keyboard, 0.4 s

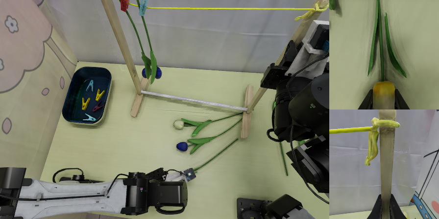R 253 329 263, 27 6 96, 96 -9 -26, 12. L -19 694 1, 28 95 14, 37 2 -93, 30. Camera 718, -4 93 37, 100 4 0

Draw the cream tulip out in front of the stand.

R> x12 L> a20 r1 s8 e4 x4
